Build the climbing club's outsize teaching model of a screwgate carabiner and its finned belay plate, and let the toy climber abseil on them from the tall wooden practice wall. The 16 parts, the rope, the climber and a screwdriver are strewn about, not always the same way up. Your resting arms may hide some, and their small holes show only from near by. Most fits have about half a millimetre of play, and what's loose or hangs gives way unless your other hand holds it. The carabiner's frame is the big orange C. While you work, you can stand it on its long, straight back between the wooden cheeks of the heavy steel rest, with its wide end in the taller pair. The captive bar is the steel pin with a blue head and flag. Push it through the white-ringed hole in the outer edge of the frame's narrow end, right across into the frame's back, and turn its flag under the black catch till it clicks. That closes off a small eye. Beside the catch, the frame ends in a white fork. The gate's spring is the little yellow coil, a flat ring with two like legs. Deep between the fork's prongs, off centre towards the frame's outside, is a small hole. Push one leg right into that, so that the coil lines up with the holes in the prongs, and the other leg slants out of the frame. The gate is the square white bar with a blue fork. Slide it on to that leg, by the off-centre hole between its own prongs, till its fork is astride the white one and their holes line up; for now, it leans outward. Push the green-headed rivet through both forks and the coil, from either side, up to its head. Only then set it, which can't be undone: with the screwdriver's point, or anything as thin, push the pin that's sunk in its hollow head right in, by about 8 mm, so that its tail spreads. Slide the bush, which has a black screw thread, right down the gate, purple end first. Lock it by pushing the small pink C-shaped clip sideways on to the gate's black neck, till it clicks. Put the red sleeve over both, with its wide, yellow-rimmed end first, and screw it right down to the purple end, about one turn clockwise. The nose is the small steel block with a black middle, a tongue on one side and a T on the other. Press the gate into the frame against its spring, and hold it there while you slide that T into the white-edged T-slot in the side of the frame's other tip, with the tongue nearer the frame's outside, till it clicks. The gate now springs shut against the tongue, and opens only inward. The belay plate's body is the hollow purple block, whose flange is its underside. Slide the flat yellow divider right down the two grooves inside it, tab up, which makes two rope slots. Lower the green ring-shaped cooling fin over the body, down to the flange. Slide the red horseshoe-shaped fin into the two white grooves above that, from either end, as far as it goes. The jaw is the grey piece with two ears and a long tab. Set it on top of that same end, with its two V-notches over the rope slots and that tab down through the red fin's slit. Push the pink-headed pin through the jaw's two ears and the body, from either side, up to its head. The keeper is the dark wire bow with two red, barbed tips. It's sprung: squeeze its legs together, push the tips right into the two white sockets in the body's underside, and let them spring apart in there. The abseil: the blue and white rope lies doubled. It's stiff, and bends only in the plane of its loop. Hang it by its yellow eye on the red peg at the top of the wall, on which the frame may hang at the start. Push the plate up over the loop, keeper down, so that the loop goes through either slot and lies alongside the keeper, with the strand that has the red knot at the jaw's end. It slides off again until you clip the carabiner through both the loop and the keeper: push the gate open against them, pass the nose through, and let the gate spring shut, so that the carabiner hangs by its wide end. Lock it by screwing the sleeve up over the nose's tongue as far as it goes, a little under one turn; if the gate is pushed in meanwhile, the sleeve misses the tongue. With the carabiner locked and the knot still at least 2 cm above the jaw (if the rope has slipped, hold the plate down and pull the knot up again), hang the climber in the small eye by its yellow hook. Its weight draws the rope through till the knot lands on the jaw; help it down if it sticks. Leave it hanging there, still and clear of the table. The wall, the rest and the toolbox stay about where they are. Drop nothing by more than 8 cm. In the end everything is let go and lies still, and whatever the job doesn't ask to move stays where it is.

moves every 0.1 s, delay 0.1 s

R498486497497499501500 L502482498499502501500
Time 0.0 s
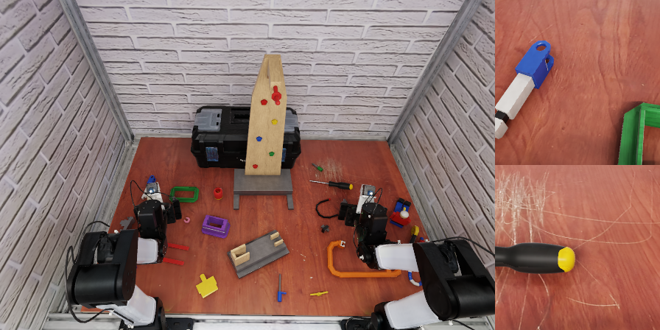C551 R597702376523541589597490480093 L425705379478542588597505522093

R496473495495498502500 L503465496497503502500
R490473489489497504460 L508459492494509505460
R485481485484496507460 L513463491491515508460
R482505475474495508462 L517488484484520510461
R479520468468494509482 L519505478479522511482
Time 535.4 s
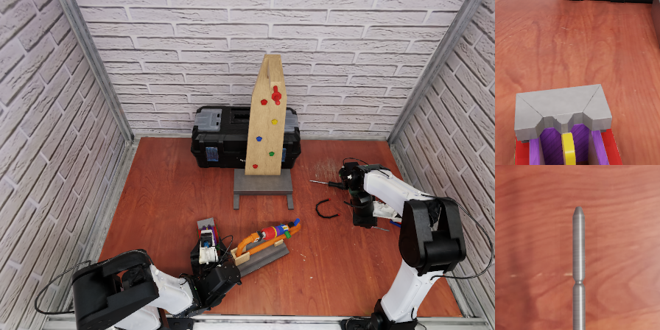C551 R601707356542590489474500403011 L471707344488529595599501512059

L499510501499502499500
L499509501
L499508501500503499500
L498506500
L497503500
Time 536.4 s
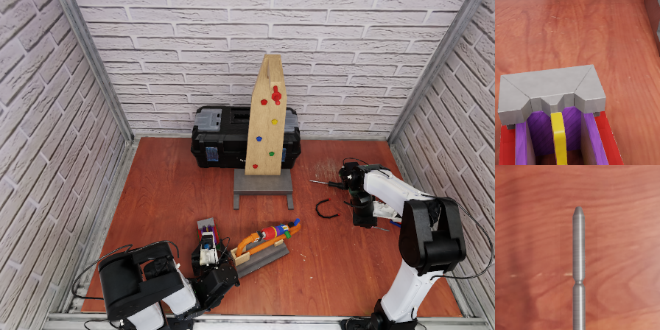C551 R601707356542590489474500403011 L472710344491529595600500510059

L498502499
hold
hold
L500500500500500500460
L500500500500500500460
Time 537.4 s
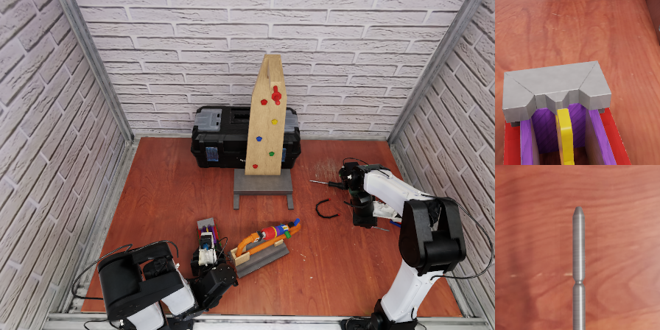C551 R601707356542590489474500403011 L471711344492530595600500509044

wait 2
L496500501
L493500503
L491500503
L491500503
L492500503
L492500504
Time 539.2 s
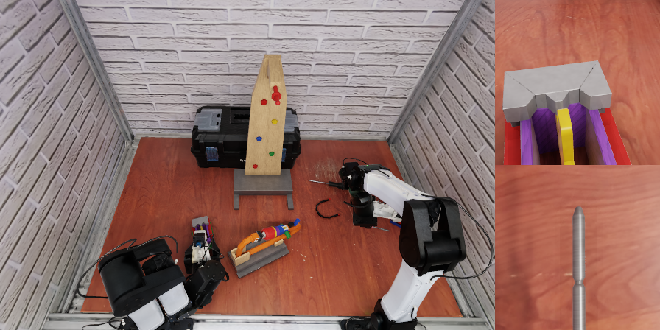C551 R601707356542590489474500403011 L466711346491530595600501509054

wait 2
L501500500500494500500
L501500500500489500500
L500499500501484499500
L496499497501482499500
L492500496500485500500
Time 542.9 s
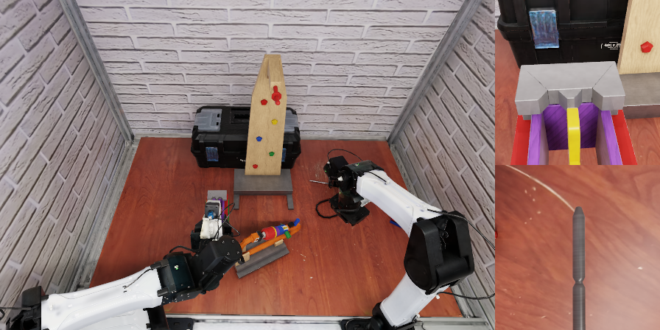C551 R581698356525597503551489415011 L480667344503532595600504496042

R472483504500473507490 L509486501501504497490
R470482503501471508490 L509485501502503496490
R470482503501470508490 L509484502502503495490
R470483503501470507490 L509484502502503494490
R469483504502470507490 L507486502502502494490
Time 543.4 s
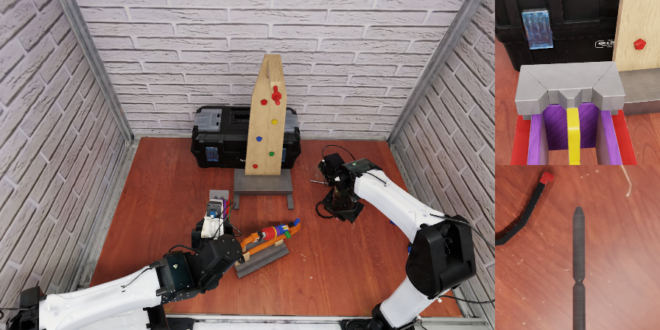C551 R573694356518598508575491435011 L481666343505533594600505493042

R469483504502470507490 L504490501502501495490
R469482504502469507490 L502495501502500497490
R469481504503469507490 L501497501
R469481504504469507490
R469481503504469507490
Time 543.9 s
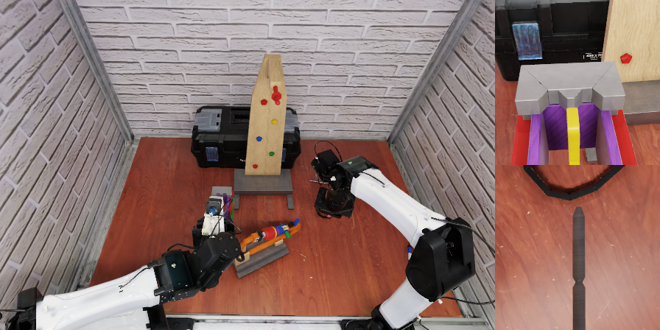C551 R564689357509599512594495465011 L483663344508531595600501491042

R468481504505469507490
R468480504505469508490
R468480504505469508490 L499502500
R467480504506469508490 L499502500
R467480504507469507490 L499502500
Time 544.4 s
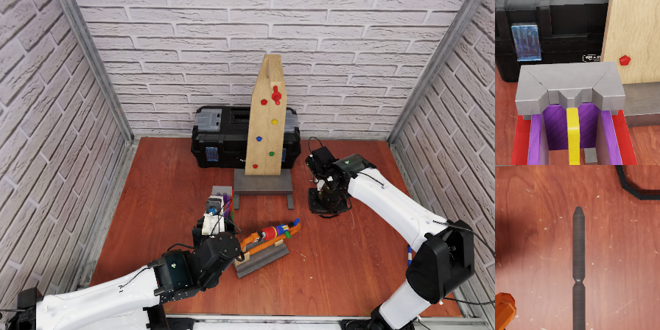C551 R555685357500599515600500499011 L483663344508530595600500491042

R466480504507469507490 L499502500
R466480504507469507490 L499502500
R466479505508469508490 L499502500
R467482504508469507490 L499502500
R466483504508468507490 L499502500
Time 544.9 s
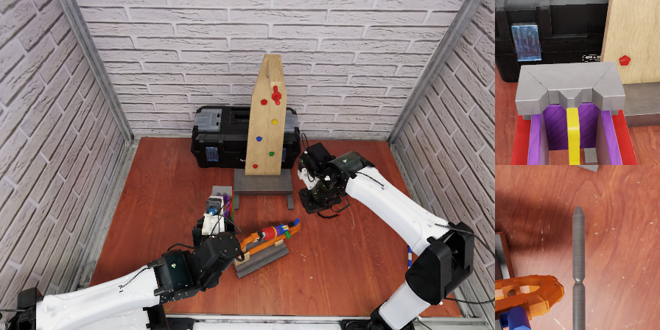C551 R547680357491598518594503534011 L483663344508530595600500491042

R465482505509468507490 L499502500
R463481506509468508490 L499502500
R463483507509469508490 L499502500
R462484507509469508490
R462487507509469507490 L499502500
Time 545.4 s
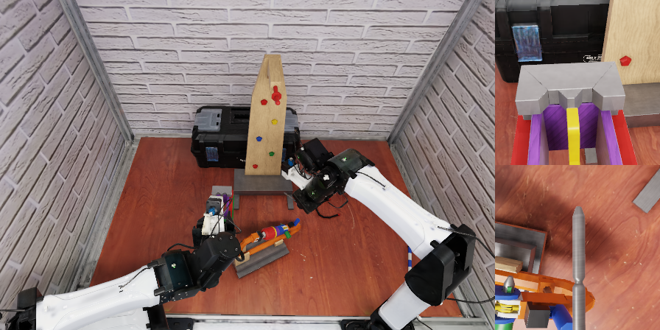C551 R539674357481596520576502565011 L483663344508530595600500492042

R461488506509468507490
R461487506510468507490
R461486506511469508490
R461485506511469508490
R462485506511470508490
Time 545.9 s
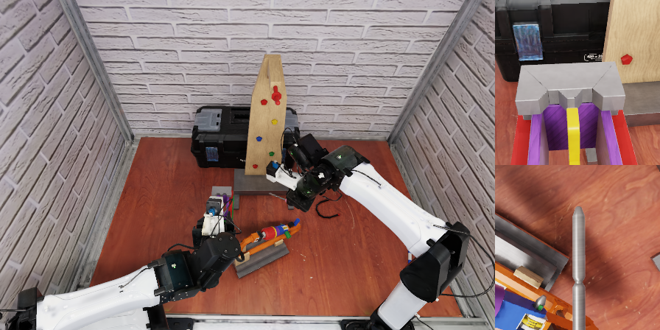C551 R530671357471594520550497587011 L483663344508531595600501492042

R462486506510471508490
R464487504510473508490
R465488504510474508490
R466488503509475508490
R465488504509478508490
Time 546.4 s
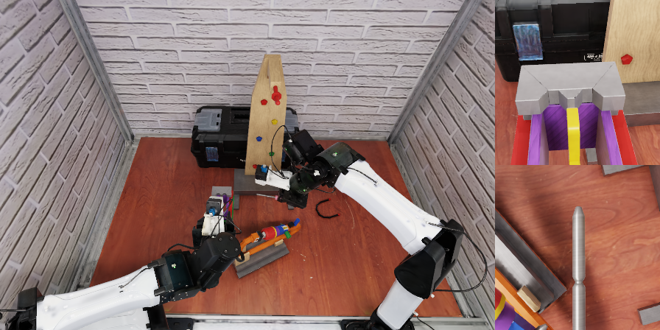C551 R523667358463591519522489597011 L483663344508531595600501492042

R465489504508480508490
R467491503507483508490
R472493503505488507490
R474494503503492507490
R474494504502494507490
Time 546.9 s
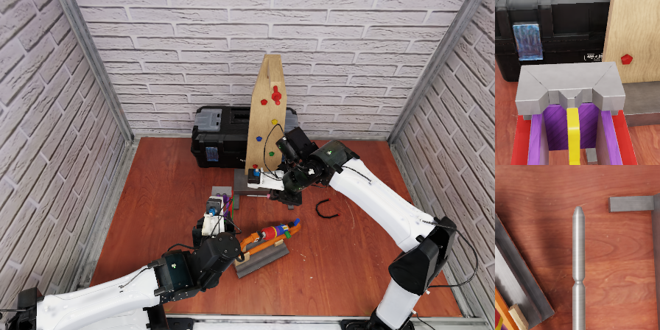C551 R517665358458589518505483598011 L483663344508531595600501492042

R473495504502495507490
R473496503501496506490
R473496502501496506490
R476495503501497506490
R481497503501498506490
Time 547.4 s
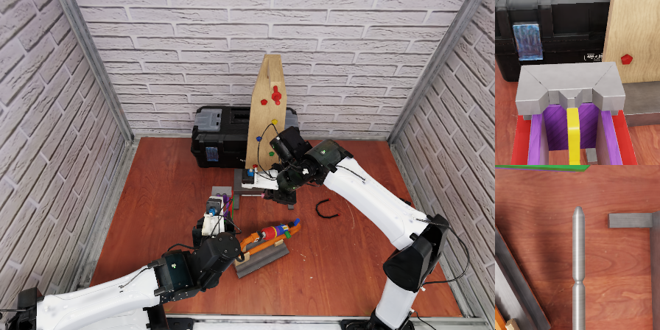C551 R513664358457588518502482598011 L483663344508531595600501492042

R484497503500498505490
R484497503500498505490
R484497503500498505490
R485498502500498505490
R487498502500499505490
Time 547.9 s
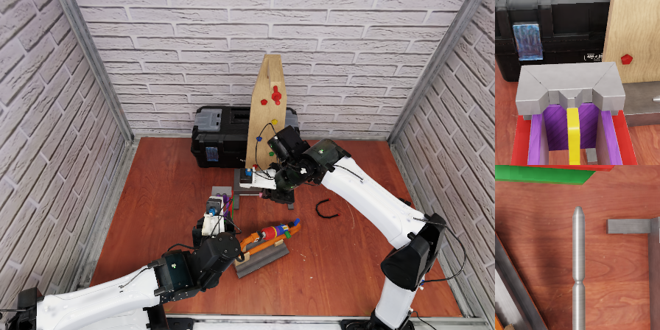C551 R511664358456588518502481598011 L483663344508531595600501492042

R490497502500499504490
R493497502500499503490
R496498501
hold
hold
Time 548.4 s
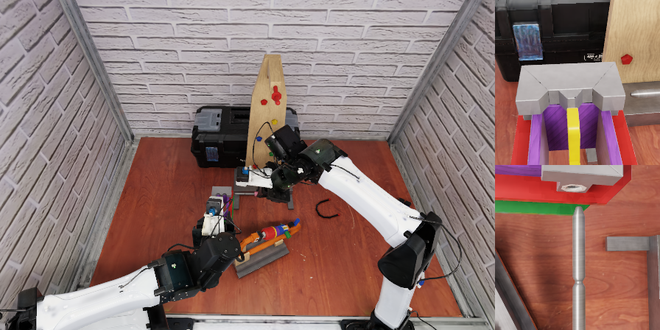C551 R508664359452586517501482598011 L483663344508531595600501492042

hold
hold
R500503499501501501490
R498505498
R497506498
R498501498501500502490
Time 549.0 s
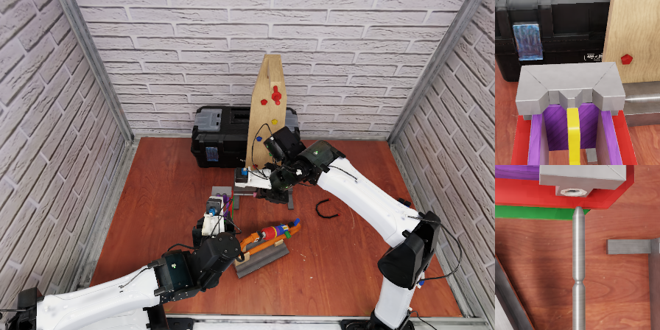C551 R507666359452586517502482598011 L483663344508531595600501492042

R499497499
R501498498
R503498498
R503498497
R503498497
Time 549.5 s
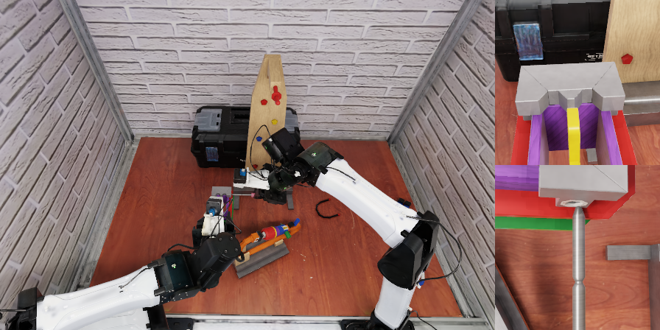C551 R506666359451585517502481598011 L483663344508531595600501492042

R503497497
R503497497
R503497498
R502497499
R502498499
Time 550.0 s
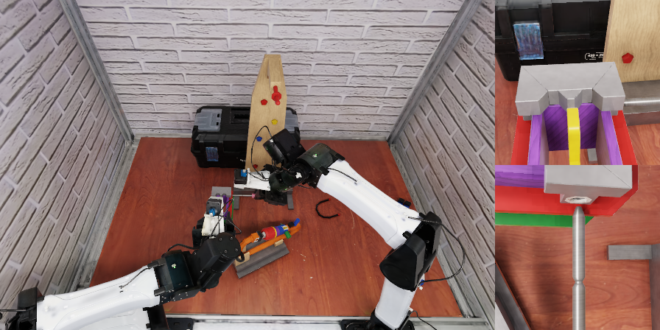C551 R506666359450585517502481598011 L482664344507531595600501492042

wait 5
R501501500
R501502501
R501502502
R502501503500501500490
R502501503
R501501503
R500500502
R500499502
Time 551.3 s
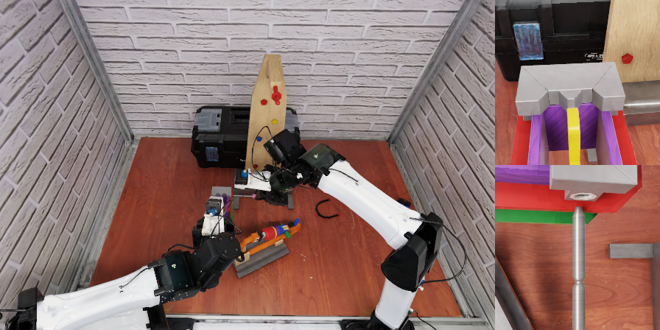C551 R507666358450585517502481598011 L483664344508531595600501492042

R500500502
R500500502
R500500502
R500500502
R500499502
R500500502
R500499502
hold
hold
hold
R499498501
R499496501
R499495501
R499495501
R500496501
R500498500
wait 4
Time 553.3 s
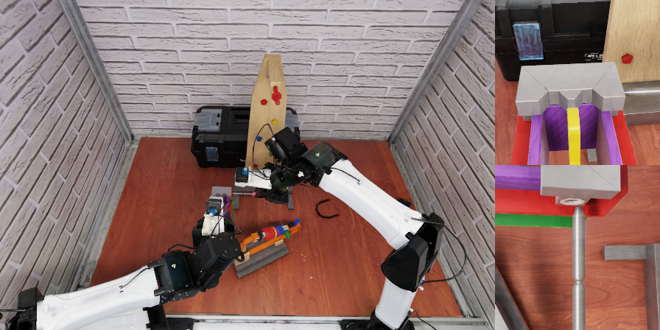C551 R507664359450584518502480598011 L483664344508531595600501492042

R500503500
R500503500
R499503500
R499503501
R499503501
R499502501
R499502501
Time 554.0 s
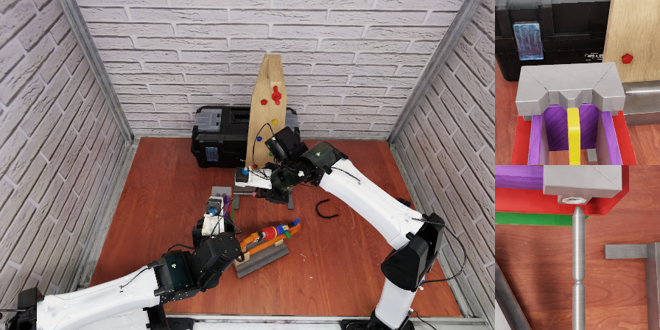C551 R507664359450585518502481598011 L483663344508531595600501492042

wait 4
R500502499
R500503499
R500504499
R500504499
R500504499
R501504500
R501504500
R501502499
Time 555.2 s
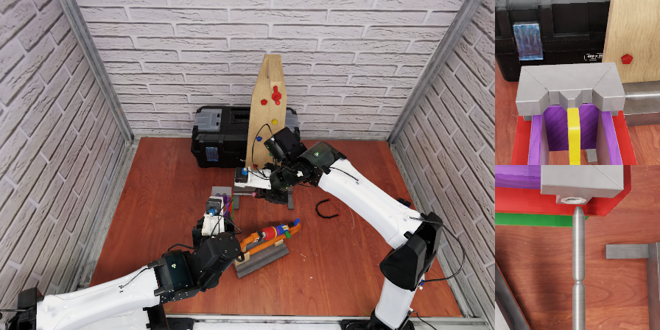C551 R507665359450585517502481598011 L483663344508531595600501492042

R500500499
R500498500
R500496500
R501496500
R501497499
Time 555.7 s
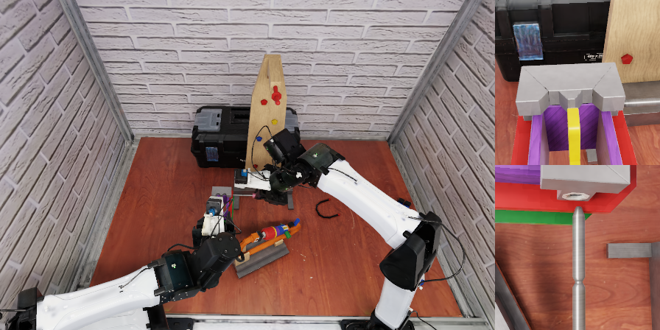C551 R507666359451585517502481598011 L483663344508531595600501492042

R501497499
R500497499
R500497499
R501497499
R501497500
R501497500
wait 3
R500498499
R500496499
R500495499
R501495499
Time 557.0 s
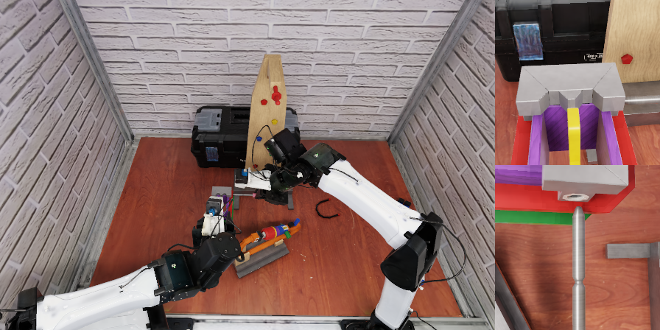C551 R507665359450585517502481598011 L483663344508531595600501492042

R500495500
R500496500
R500496500
R500496501
R500497501
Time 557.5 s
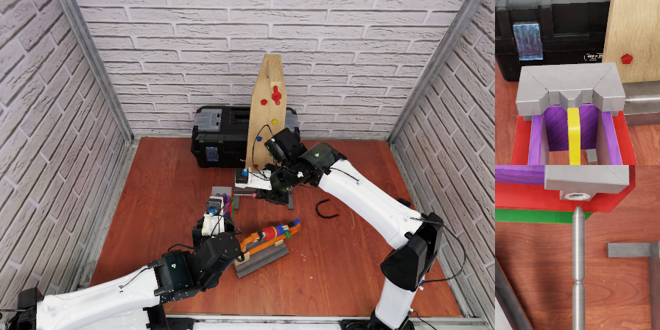C551 R507665359450585517502481598011 L483663344508531595600501492042

hold
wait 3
R498500500
R496500499
R495500499
R494502499
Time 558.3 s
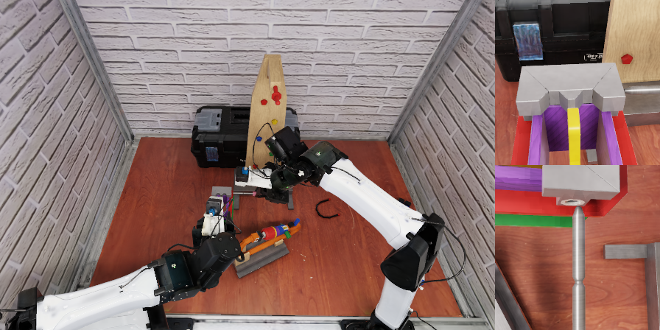C551 R507663359450584518503481598011 L483663344508531595600501492042

R493503499
R492504499
R492507500
R492509500499499498490
R492512500
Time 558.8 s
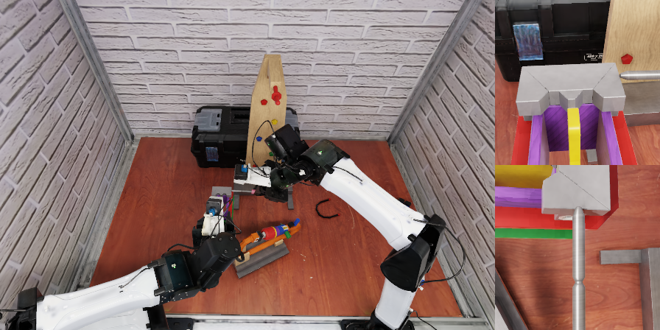C551 R506660358448583519504479598011 L483663344508531595600501492042

R493514501498499498490
R495514501498499498490
R495514502498499498490
R495514502498499498490
R495514501498499498490
R495512501
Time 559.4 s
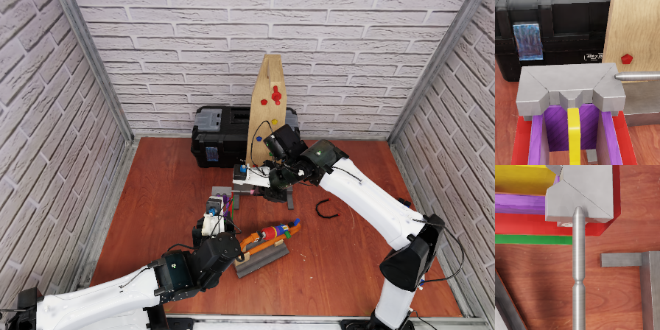C551 R505661358448584519503480598011 L482664344508531595600501492042

R496510501
R500500500500500500490 L501498500
R500500500 L501497500
L501497501
L501497501
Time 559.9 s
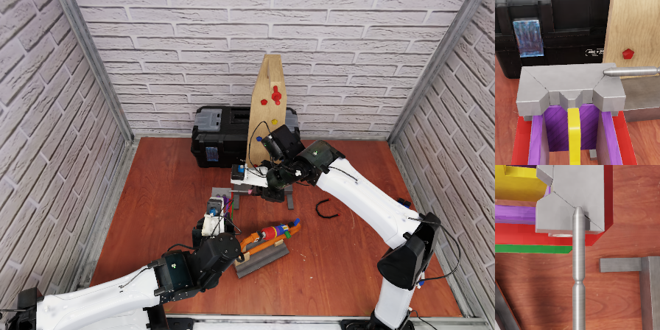C551 R504662359448583519503479598011 L482664344508532595600503491042

R504501499 L501497501
R506504500 L501497501
R507506499 L500498501
R509508498498501499490 L500498500
R511509497498501498490 L500498500
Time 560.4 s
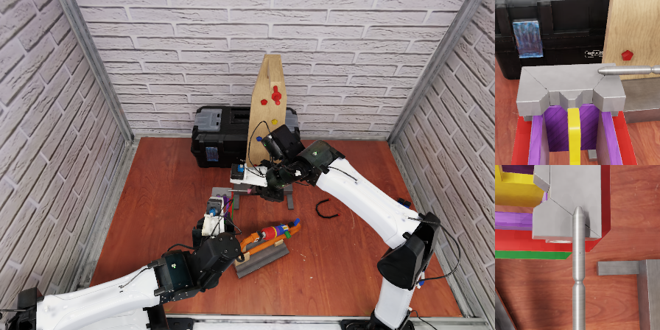C551 R503662360447582520503479598011 L482664344508531595600502491042

R514510495497501497490 L500498500
R514509495497501497490 L500498500
R515509495497501496490 L500498500
R516508494497500496490 L500498500
R517508494497500496490 L500498500
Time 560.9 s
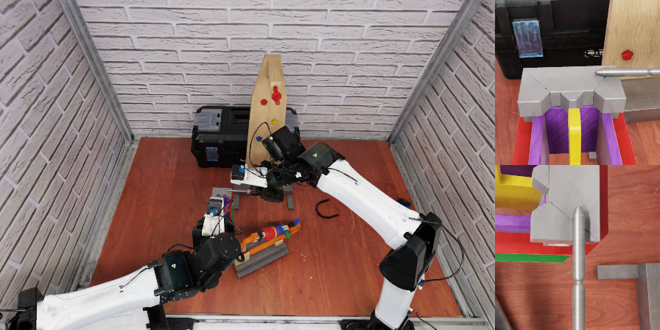C551 R503662360445581520503479598011 L482664344508531595600502491042

R517508494497501496490 L500498500
R516507494497501495490 L500498501
R516507494497501495490 L499498501
R515507494497501495490 L500498501
R515507494498501495490 L500498501
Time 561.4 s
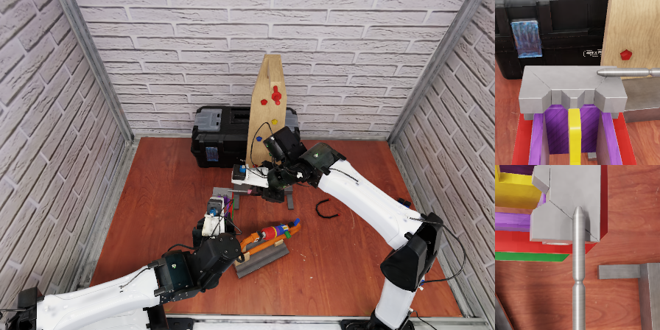C551 R503663360445581519503479598011 L483664344508531595600502491042

R514506495498501495490
R512506495498500496490 L498499501
R508506496498500496490 L498499501
R506506496498500497490 L498499500
R505506496498500497490
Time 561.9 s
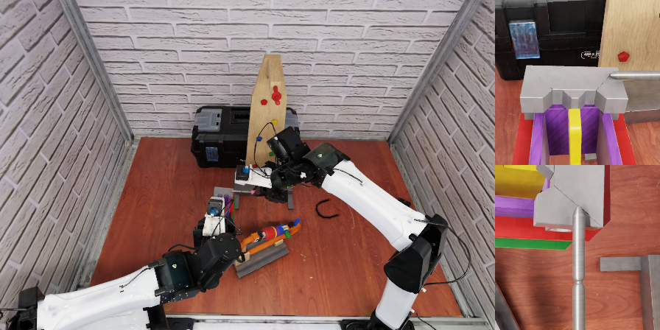C551 R506662359446582519503479598011 L483664344509531595600501491042

R504505497498500497490
R503505497498500497490
R502504498 L498499500
R501503499
R497500501
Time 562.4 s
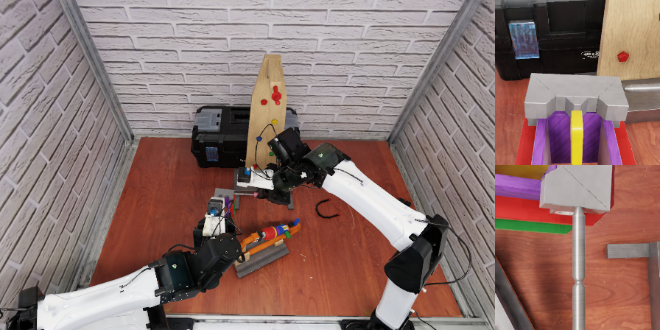C551 R509665357451586516503483598011 L483663344508530595600500491042

R488491508504500506490 L500507499497501503490
R485486511506500509490 L501514498495503506490
R485485512506500509490 L501515498495503506490
R486486510506499508490 L502514498495503506490
R488487508505499507490 L502512498496503505490
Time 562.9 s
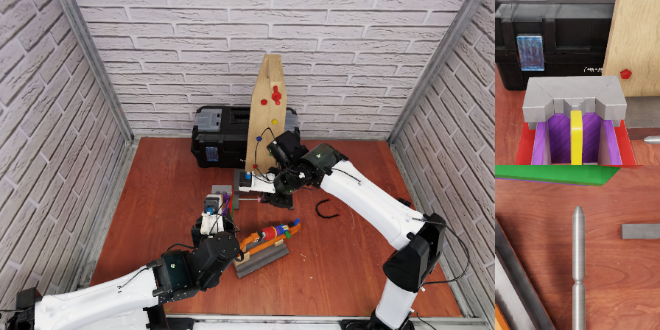C551 R510667357454587515503485599011 L482660344507528596600498494042

R491489506503500506490 L502510499497502504490
R494491503502500504490 L501506499498502502490
R497494502 L500503500
R499495501
R500498500
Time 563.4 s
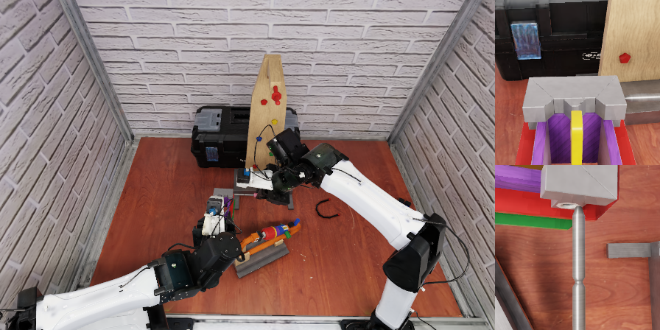C551 R507665359449584517503481598011 L483663344508531595600501491042

hold
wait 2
R502501498
R502502496
R503503495499501499490
R503504493
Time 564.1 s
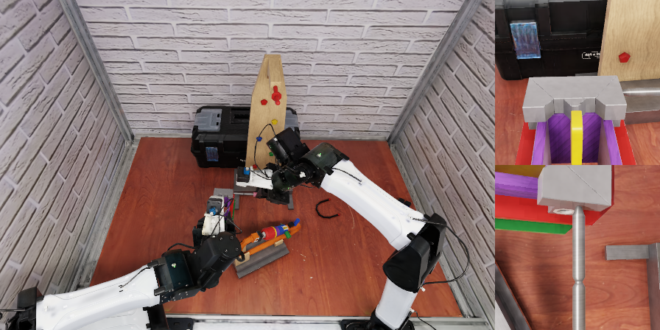C551 R507664359449584518503482598011 L483663344508531595600501491042

R503506493
R502506493
R501504494
R500502494
R500500495
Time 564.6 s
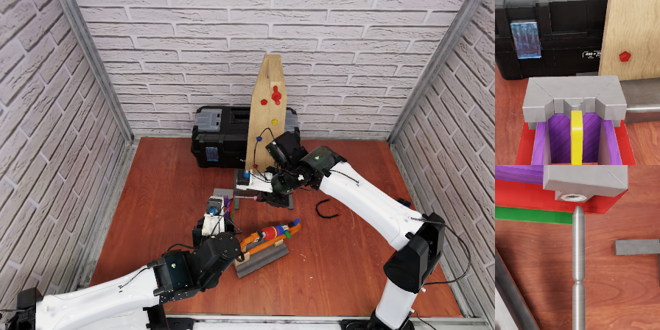C551 R508668358450585516504484599011 L483663344508531595600501491042

R501498495
R501497496
R502497496
R502498496
R502498496
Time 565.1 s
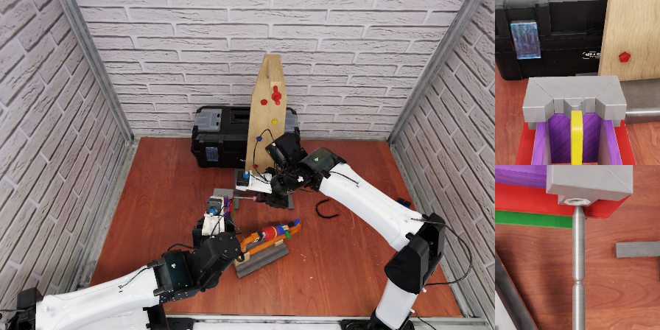C551 R507668358449585516504483599011 L483663344508531595600501491042

R502498497
R502498499
hold
hold
R501502500
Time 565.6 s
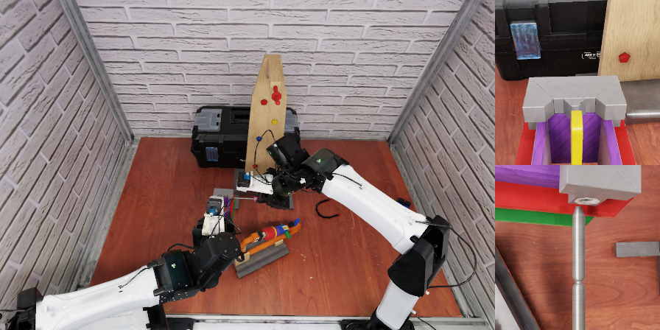C551 R508667357449584517504482598011 L483663344508531595600501491042

hold
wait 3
R501500501500501500490
R503499502500501501490
R505499502500501502490
R506498503499502503490
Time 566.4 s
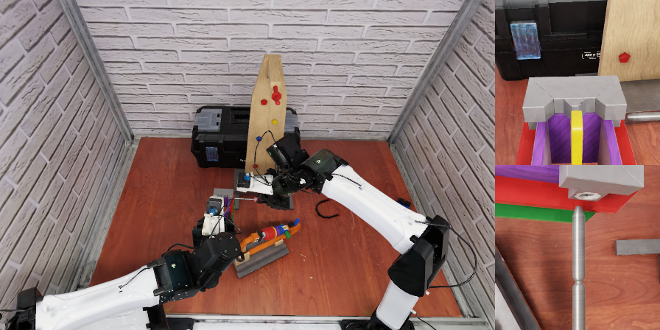C551 R508668356450585517504482598011 L483663344508531595600501491042

R502497503499501503490
R498497503499501503490
R496498502
R497498501
R498499502
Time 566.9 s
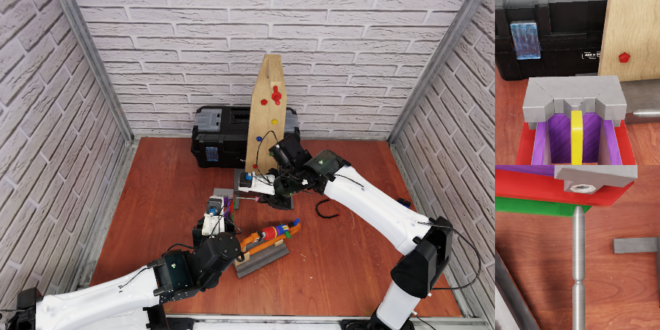C551 R509667357449584518505482598011 L483663344508531595600501491042

R498499502
R498499502
R498499501
R498499501
R498499501
R499500502
R500500502
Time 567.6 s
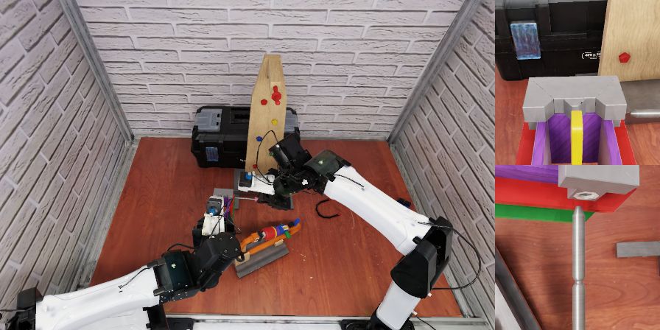C551 R508667356448583517506483598011 L483663344508531595600501491042

R500500502
hold
hold
hold
hold
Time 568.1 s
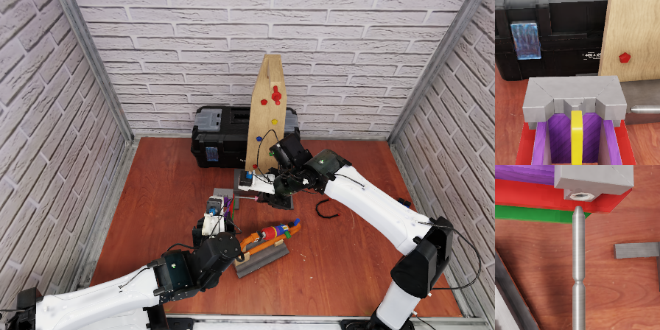C551 R508667357447583518506483598011 L483663344508531595600501491042

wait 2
R499502501
R498503502
R497503502
R497503502
R498502501
hold
